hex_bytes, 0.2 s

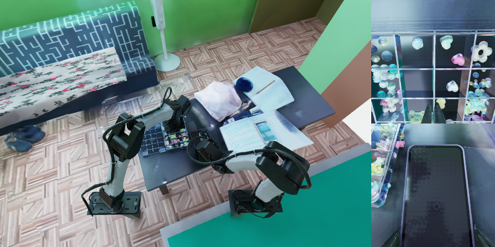R 86 911 395, -21 74 64, 95 0 32, 73. L -62 901 494, -1 99 12, 98 -1 22, 2. Camera 926, 0 86 51, 100 0 0

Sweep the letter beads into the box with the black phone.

8028057FB800800800A607F380B7F98047F9801FFF
